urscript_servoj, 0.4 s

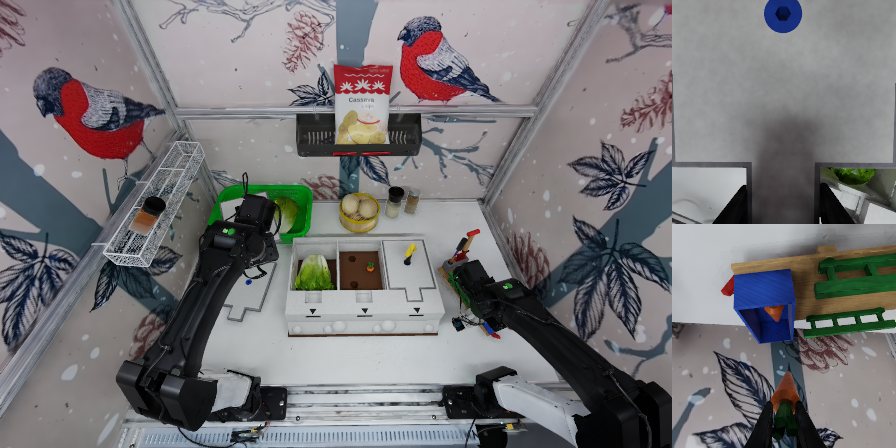R joints 15 62 44 -64 44 -93, 201 -373 151, 29 -65 -70, 94 31 10, 16. L joints -14 77 85 -72 -16 -31, 300 279 268, 47 17 -87, 35 -94 0, 46. Camera -113 78 878, 65 -1 -76, -1 -100 0
servoj([0.2684, 1.0771, 0.7723, -1.1209, 0.7766, -1.6262]) # right
rq_move(212) # right
servoj([-0.2456, 1.3386, 1.4822, -1.2642, -0.2763, -0.5405]) # left
rq_move(129) # left

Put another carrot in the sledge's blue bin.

servoj([0.2413, 1.0824, 0.5143, -0.7882, 0.8624, -1.6880]) # right
rq_move(255) # right
rq_move(255) # left
